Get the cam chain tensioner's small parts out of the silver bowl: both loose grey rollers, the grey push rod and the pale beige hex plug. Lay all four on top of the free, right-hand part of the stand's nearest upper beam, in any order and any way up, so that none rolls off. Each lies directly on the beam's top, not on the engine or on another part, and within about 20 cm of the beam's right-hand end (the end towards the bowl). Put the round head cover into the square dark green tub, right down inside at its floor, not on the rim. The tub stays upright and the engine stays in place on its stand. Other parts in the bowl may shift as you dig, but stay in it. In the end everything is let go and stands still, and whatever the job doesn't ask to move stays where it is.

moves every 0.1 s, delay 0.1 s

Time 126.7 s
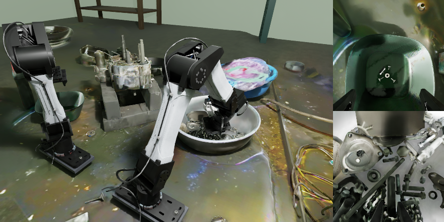C531 R544635434488584553598501521020 L369599473481584551593498538087

hold
hold
R499502499
hold
R499502499
hold
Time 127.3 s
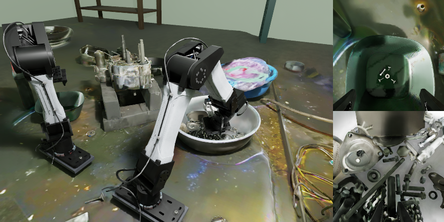C531 R544635434488584553598501521020 L369599473481583552593498538087

hold
hold
hold
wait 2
R500499500500500500495
R500499500500500500495
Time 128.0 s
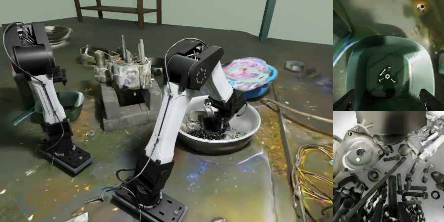C531 R544636434488584552598501521019 L369599473481583552593498537087

R500499500500500500492
R500499500500500500494
R500499500500500500495
R500499500500500500495
R500498500500500500495
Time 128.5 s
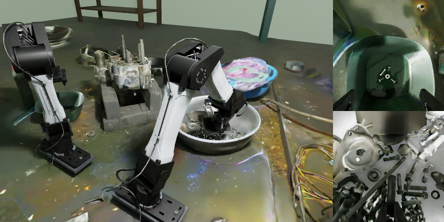C531 R544636434488584552598501521011 L369599473481583552593498537087

R500499500500500500495
R500499500500500500506
hold
hold
hold
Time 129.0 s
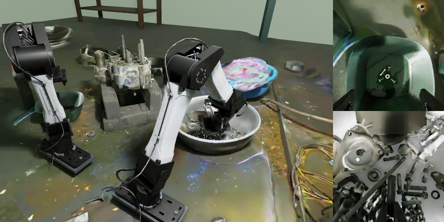C531 R544636434488584552598502521011 L369599473481583552593498537087

R500492501
R501485501501500500500
R501472502502500499500
R501459504504500498500
R493441507506499496500
R486429511508499494500
R468430512508499494500
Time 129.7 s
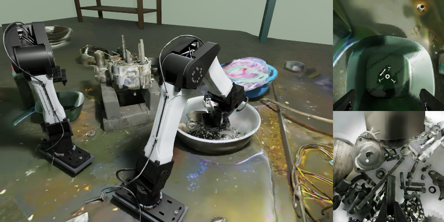C531 R541628433487584552598502521011 L369599473481583552593498537087

R454437511508499495500
R452452507506500497500
R456467502504502498500
R464475501503504499500
R477481500502504499500
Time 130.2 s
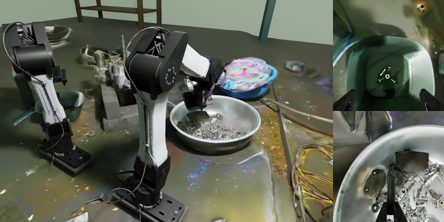C531 R523608437489581558596494526011 L369599473481583552593498537087

R477478502503504498500
R474476504504503497500
R467474505505503497500
R474477505505502497500
R476479505505504497500
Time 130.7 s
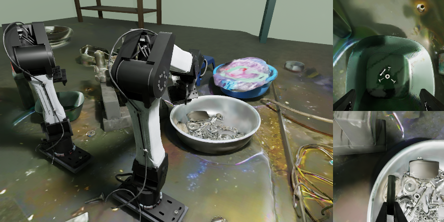C531 R508601439490580559596493527011 L369599473481583552593498537087

R474481506505504497500
R469479507505504497500
R475479508506503497500
R477479509507504497500
R475479511507505497500
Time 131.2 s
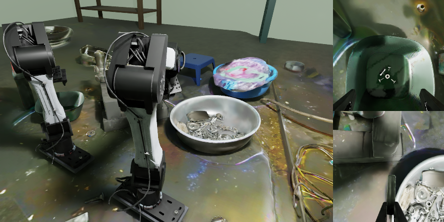C531 R494597440491579560596490528011 L369599473481583552593498537087

R470476513508505497500
R476475513509504497500
R478473516510505497500
R476469520512505497500
R469468523513505497500
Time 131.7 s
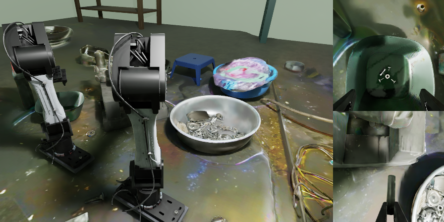C531 R481597441493580559595487528011 L369599473481583552593498537087

R475471522512504499500
R476475523511505499500
R474477524510505499500
R468475526511505498500
R472476524511504499500
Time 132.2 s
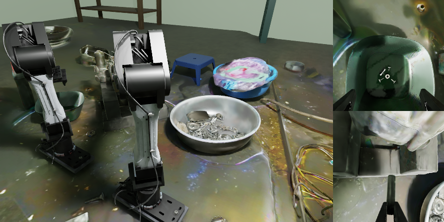C531 R466593445495578562594483529011 L369599473481583552593498537087

R474475524512505499500
R473476525512505499500
R466475527512505499500
R471476524511504500500
R473478527511505501500
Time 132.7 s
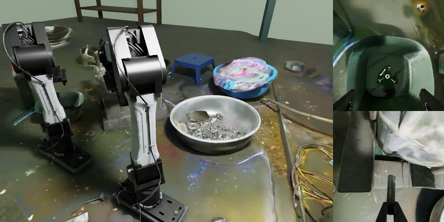C531 R451592449496576565593479530011 L369599473481583552593498537087

R473480529511505500500
R468482533512505500500
R473483528511504500500
R474486531510504501500
R476487536510504502500
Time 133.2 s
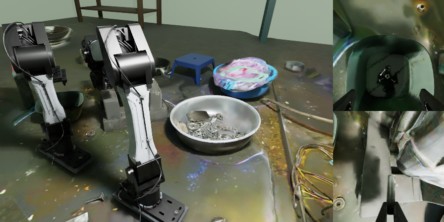C531 R439592456498574568592475529011 L369599473481583552593498537087

R482486533510504502500
R484491531509503502500
R486492530508503502500
R485491533508503503500
R489489527508503503500
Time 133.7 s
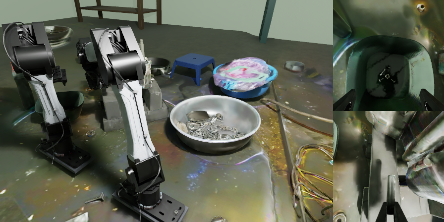C531 R432596464500573569592474528011 L369599473481583552593498537087

R492489524508503503500
R494488523508503503500
R493487524509502503500
R495488523508502503500
R496488522508502503500
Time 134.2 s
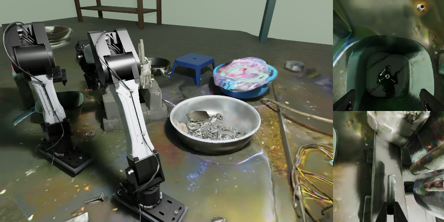C531 R429599469500572569593474527011 L369599473481583552593498537087

R496487522508502503500
R495487522508502503500
R495488521508502502500
R495487519507502502500
R497485517507502502500
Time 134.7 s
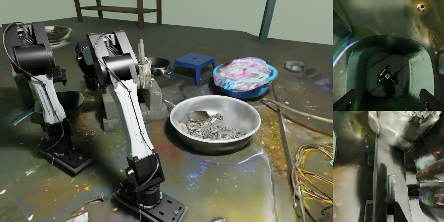C531 R427601472500572569593474527011 L369599473481583552593498537087

R499484515507502502500
R500484513507502502500
R500485512507502502500
R500485512507502502500
R500485512507502502500
R500485512507502502500
R500485512507502502500
R500486511506502502500
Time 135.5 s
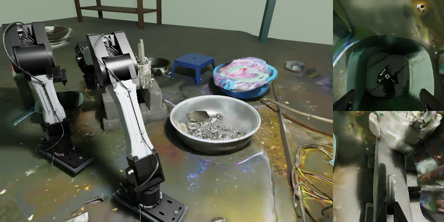C531 R427600473499571570593474527011 L369599473481583552593498537088

R501488509505501501500
R501491507503501501500
R502495504
R502496504
R503497503
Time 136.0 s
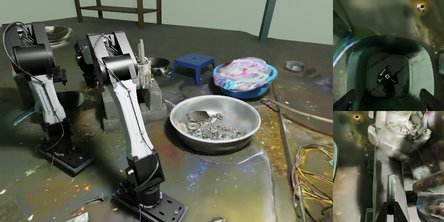C531 R426597475499568573594475525011 L369599473481583552593498537088

R503497503
R503497503
R502498503
R502498503
R502498502
R502499502
R502499502
R502499502
R502499502
R501499502
R501499502
R501501504
R501504505
R501506506
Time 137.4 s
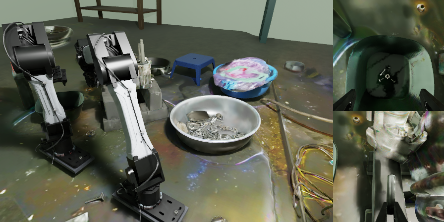C531 R426597476499568574594475524011 L369599473481583552593498537088

R500508506
R499508507500501499500
R499506506
R499506506
R500506505
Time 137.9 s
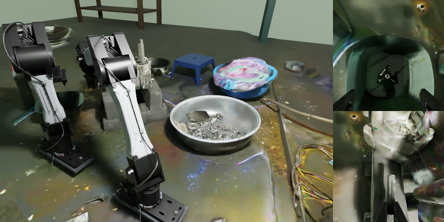C531 R427600477500568573594475524011 L369599473481583552593498537088

R500506505
R500508505
R500509504
R500508503
R501509502
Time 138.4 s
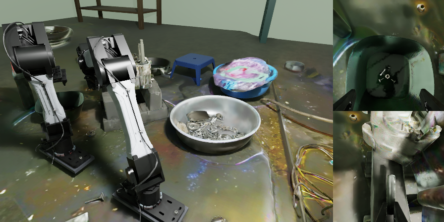C531 R426601479500568574594475523011 L369599473481583552593498537088

R501512501
R502513500
R502514499
R503514497
R503513497
